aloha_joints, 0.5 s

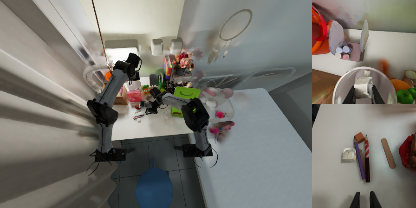R joints 37 128 90 -40 -44 -51, 290 57 33, -30 64 -70, 95 15 -27, 15. L joints -22 135 141 -69 -19 -25, 532 155 181, 51 15 -84, 15 -98 -8, 22. Camera 51 2 730, 41 -3 -91, -4 -100 2
[-0.379, 2.363, 2.459, -1.205, -0.335, -0.437, 0.23, 0.644, 2.233, 1.566, -0.701, -0.768, -0.892, 0.16]

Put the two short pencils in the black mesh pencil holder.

[-0.380, 2.353, 2.444, -1.198, -0.335, -0.437, 0.00, 0.643, 2.238, 1.581, -0.695, -0.787, -0.897, 0.15]
